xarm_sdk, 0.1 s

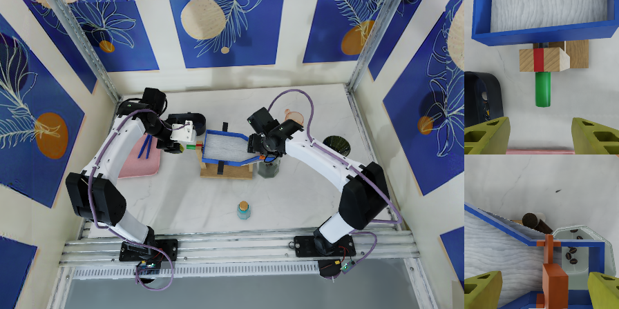R 312 -111 161, 43 11 -89, -9 -98 -16, 63. L 327 174 200, 20 -38 -90, -96 11 -26, 44. Camera -177 -33 935, 52 4 -86, -1 -100 -5
right.set_servo_cartesian([311.9, -111.4, 161.0, -169.7, -24.6, -9.3])
right.set_gripper_position(579)
left.set_servo_cartesian([327.0, 173.7, 200.4, -163.8, -19.8, -102.3])
left.set_gripper_position(400)

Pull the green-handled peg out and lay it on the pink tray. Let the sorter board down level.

right.set_servo_cartesian([311.9, -113.5, 162.3, -170.0, -24.9, -9.7])
right.set_gripper_position(578)
left.set_servo_cartesian([327.1, 173.7, 200.6, -163.7, -19.7, -102.4])
left.set_gripper_position(407)
